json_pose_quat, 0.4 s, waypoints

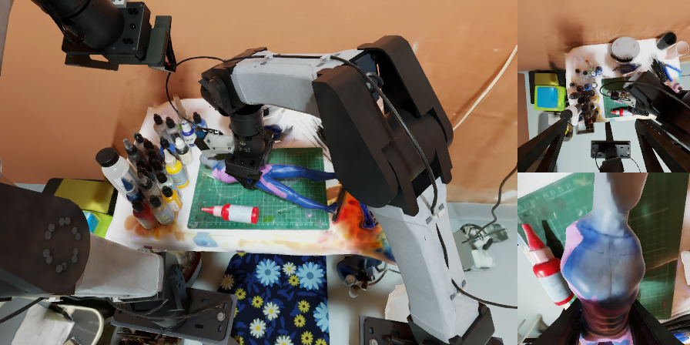R 275 116 54, -3 3 -100, 99 -15 -4, 55. L 273 256 319, 46 0 -89, 1 -100 1, 92. Camera -79 -3 569, 57 17 -81, 17 -98 -9
{"right": {"position": [0.275, 0.116, 0.054], "rotation": [0.022, -0.759, -0.651, 0.002], "gripper": 0.055}, "left": {"position": [0.273, 0.256, 0.319], "rotation": [0.002, 0.971, 0.004, 0.237], "gripper": 0.092}}

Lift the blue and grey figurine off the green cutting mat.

{"right": {"position": [0.284, 0.116, 0.078], "rotation": [0.026, -0.762, -0.646, -0.030], "gripper": 0.030}}
